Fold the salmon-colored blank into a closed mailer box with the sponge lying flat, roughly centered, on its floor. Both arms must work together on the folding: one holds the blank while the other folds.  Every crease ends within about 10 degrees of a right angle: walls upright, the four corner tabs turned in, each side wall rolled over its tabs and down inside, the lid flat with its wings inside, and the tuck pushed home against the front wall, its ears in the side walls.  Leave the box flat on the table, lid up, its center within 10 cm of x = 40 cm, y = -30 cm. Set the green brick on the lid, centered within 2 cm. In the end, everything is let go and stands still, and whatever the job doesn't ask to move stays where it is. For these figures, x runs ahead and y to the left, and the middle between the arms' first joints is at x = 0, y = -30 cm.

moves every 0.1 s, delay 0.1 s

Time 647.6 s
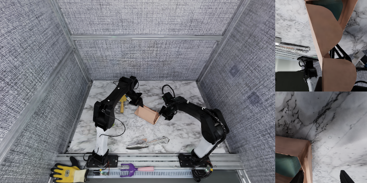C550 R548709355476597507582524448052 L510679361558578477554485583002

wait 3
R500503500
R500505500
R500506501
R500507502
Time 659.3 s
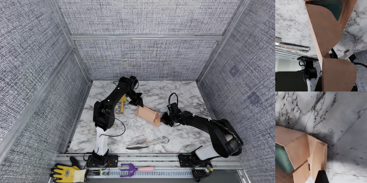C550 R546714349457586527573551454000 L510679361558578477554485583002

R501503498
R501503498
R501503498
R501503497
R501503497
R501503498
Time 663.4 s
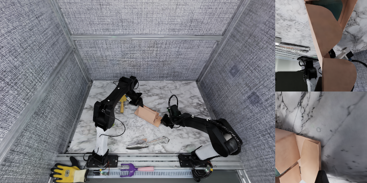C550 R547718347458587527573550454000 L510679361558578477554485583002

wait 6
R499498500
hold
hold
hold
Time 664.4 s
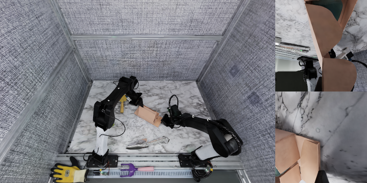C550 R548718347458587527573550454000 L510679361558578477554485583002

R499498500
R498496500
R498494501
R497492502
R496492504497500495500
R495493506494501490500
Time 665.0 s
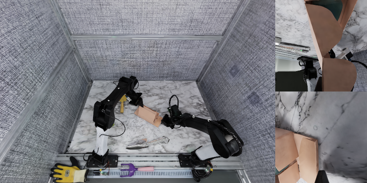C550 R548717346459588525574548453000 L510679361558578477554485583002

R495493508492501486500
R497501504489502483500
R504508497490502485500
R507509495493503489500
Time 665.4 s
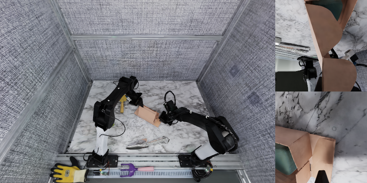C550 R544714350467592520579538452000 L510679361558578477554485583002

R508510495495503492500
R505509498497502495500
R502509500498502496500
R501510501499502497500
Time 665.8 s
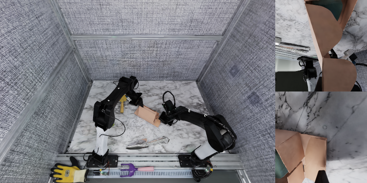C550 R546715348471594517580534450000 L510679361558578477554485583002

R501511501499502497500
R501512501499501497500
R501512501499501497500
R501511501499501497500
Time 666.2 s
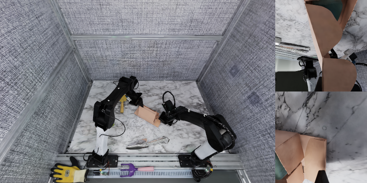C550 R546715348471594517580534450000 L510679361558578477554485583002

R501510501499501497500
R501509501499501497500
R501509501499502497500
R501509501499502497500
R501507501
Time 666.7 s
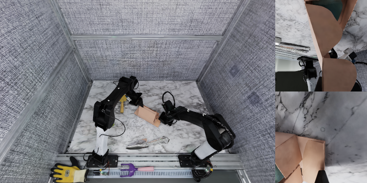C550 R546717348473595516580532449000 L510679361558578477554485583002

R500503501
hold
hold
hold
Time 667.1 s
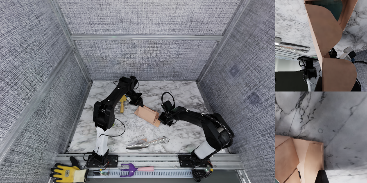C550 R546718348473595516580531448000 L510679361558578477554485583002

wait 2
R501502501
R501503500
R501503500
R501502500
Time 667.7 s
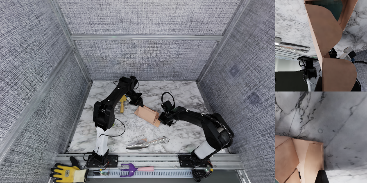C550 R546718348473595517580531448000 L510679361558578477554485583002

R502503500
R503503499
R504503498
R504503498
R504503498
R504503498
R504503498
R504503498
R504503497
R504503497
R504503497
R504503497
R504503497
R504503497
R504503497
R504503497
R504503497
R504503497
R504503497
R504503497
R504503497
R504502497
R505501496
R505501496
R504502496
R504502496
R504502496
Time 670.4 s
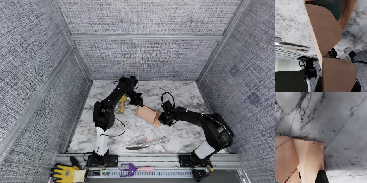C550 R546718348473595517580532449000 L510679361558578477554485583002

R505502496
R505502496
R504502496
R504502496
R504502496
R505502496
R504501496
R504502496
R504502496
R504502496
R505502496
R505502496
R505502496
R505502495
R506502495
R506502494
R507502493
R507502494
R507502494
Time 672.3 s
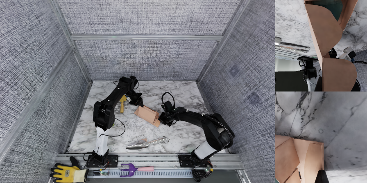C550 R546718348473595518580533449000 L510679361558578477554485583002

R507502493
R507502493
R507502493
R507502493
R507502494
R507502493
R507502493
R507502493
R507502493
R507502493
R507502494
R507502493
R507502493
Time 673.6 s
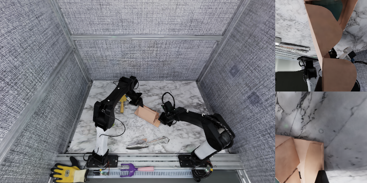C550 R546718348472594518579533449000 L510679361558578477554485583002

R507502494
R506502494
R505501494
R498496499
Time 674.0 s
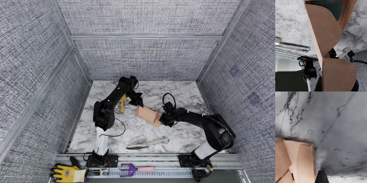C550 R548719347474595517580531448000 L510679360558578477554484583002

R498496499
R498497499
R498497499
R498497500
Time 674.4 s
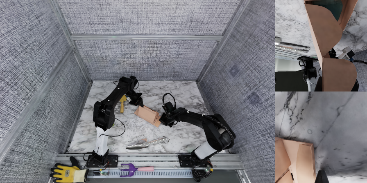C550 R549719347475595516580530448000 L510679360558578477554484583002

R498497501
R498497502
R497497502
R497497503
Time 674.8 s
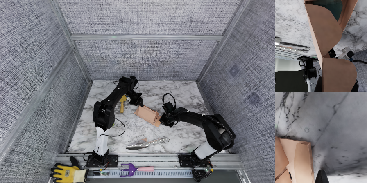C550 R549719346475596515580529448000 L510679360558578477554484583002

R497497503
R498491502
R499485501
R500485508499499500500 L500501500
R499486515497499499500 L500502500
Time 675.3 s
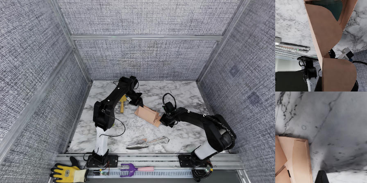C550 R549717345476596514581528448000 L510679360558578477554484583002

R499492516497499498500 L500502500
R501501511494498497500 L500502500
R503506505493498496500 L500502500
R503504507493499496500 L500502500
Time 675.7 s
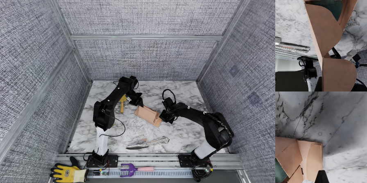C550 R549714350478597511581524447000 L510679360558578477554485583002

R502502509495499497500
R501503507496499497500
R499505504497499498500
R497507503
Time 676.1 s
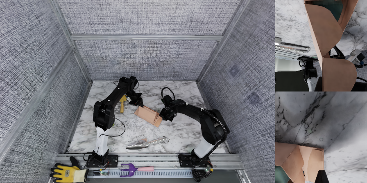C550 R550713352480598507582520447000 L510679360558578476554485583002

R497507503
R497506504
R498505504
R498504505
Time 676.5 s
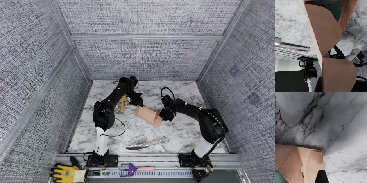C550 R550714352481598505582519447000 L510680360558578476554485583002

R499504505
R498504505
R499504504
R499502503
R499500503
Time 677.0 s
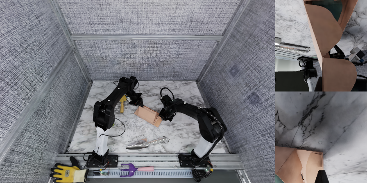C550 R549715352481598504582518446000 L510680360558578476554485583002

R499499503
R499499502
hold
hold
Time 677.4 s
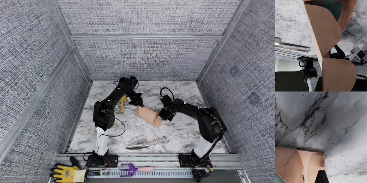C550 R549715353481598505582519447000 L510679361558578476554485583002

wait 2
R500504500
R500507500
R501509500
R502510498
R503510495
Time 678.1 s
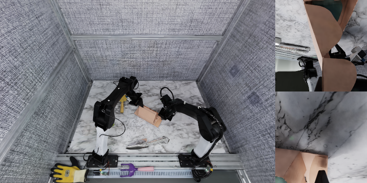C550 R548715355480598507582521447000 L510679361558578476554485583002

R504511494
R506511492
R507510491
R508509490
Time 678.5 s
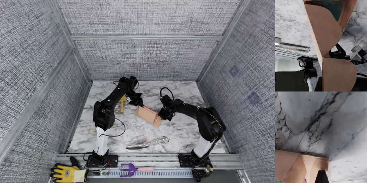C550 R548716354480598507582521447000 L510679361558578476554485583002

R508508490
R509507491
R509505491
R509502490
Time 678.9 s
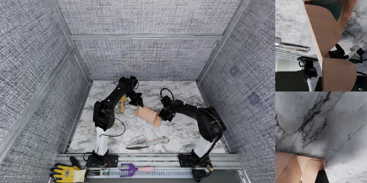C550 R549718354480598507583521448000 L510679361558578477554484583002

R510500490
R510501490
R509501490
R508500489
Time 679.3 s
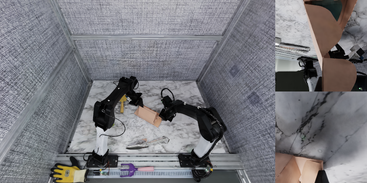C550 R550718354480598507583521448000 L510679361558578477554484583002

R507500490
R506500490
R505499492
R502498496
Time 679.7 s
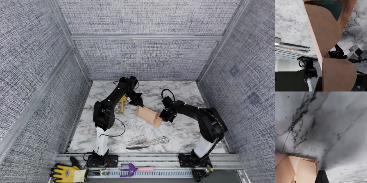C550 R552718351481598505583519447000 L510679361558578477554484583002

R501498498
hold
hold
hold
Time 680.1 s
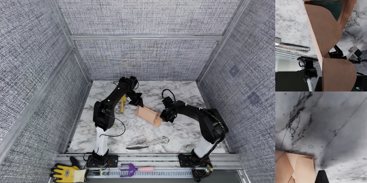C550 R552718351481598505583519447000 L510679361558578477554484583002

R499496501
R498491502
R494492505
R488492510
R487494512
R489498511
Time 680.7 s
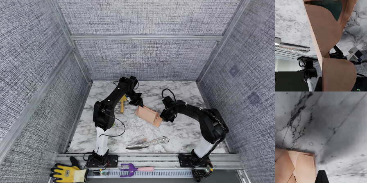C550 R551715352481598506583520447000 L510679361558578477554484583002

R492506505
R495510503
R495511503
R496511503
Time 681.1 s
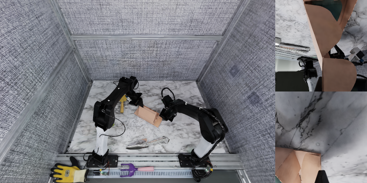C550 R551715353481598506583520447000 L510679361558578477554484583002

R497512502
R498513500
R499513499
R500512499
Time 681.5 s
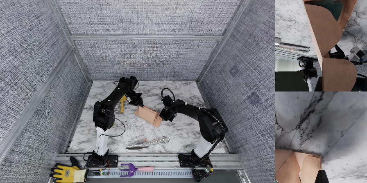C550 R551716352480598506583520447000 L510679361558578477554484583002

R500510500
R501509500
R501507500
R502506500
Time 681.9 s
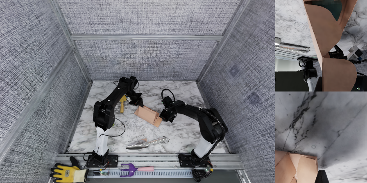C550 R551718351481598505583519447000 L510679361558578477554484583002

R502502499
R503499500
R502498501
R500497501
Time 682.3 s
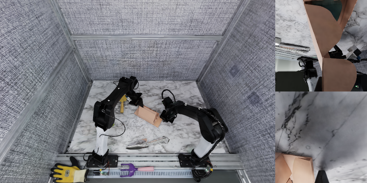C550 R552718351481598505583519447000 L510679361558578477554484583002

R499499501
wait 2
R499496503
R499491505
R496491510
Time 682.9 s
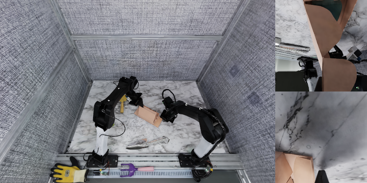C550 R553718350481598504583518447000 L510679361558578477554484583002

R493491516
R491495517
R492501513
R493507508
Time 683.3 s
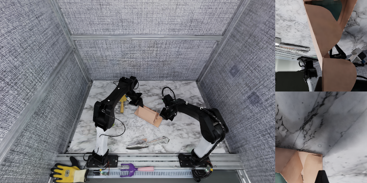C550 R551714354480598507583521447000 L510679361558578477554484583002

R496509504
R497510503
R498510504
R498511503
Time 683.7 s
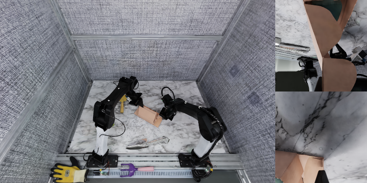C550 R551715355481598506583520447000 L510679361558578477554484583002

R499512503
R499512502
R499511501
R498511501
